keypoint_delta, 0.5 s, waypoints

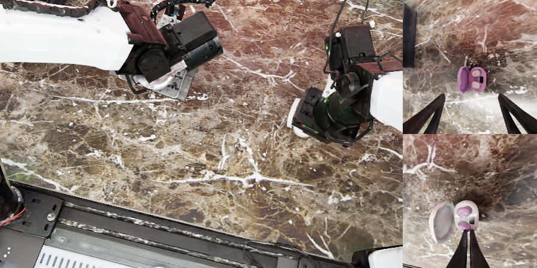R 195 664 315, -15 97 20, 89 22 -40, 3. L -89 631 418, -12 84 53, 93 29 -23, 91. Camera 700, 0 91 42, 100 0 0

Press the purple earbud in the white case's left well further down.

R496495502507503498499500501 L500500500504501499496498501
